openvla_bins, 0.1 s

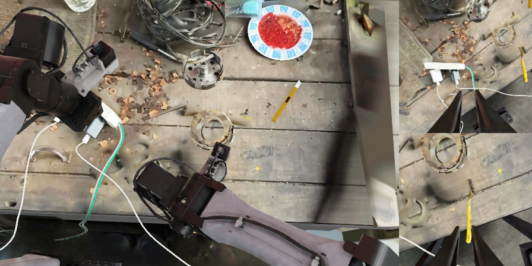R 10 130 741, 12 3 99, 92 37 -12, 22. L -203 -47 679, 21 9 97, 79 58 -22, 24. Camera 811, 0 -35 -94

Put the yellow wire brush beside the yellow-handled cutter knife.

128 128 128 128 127 128 59 128 128 128 128 128 128 66
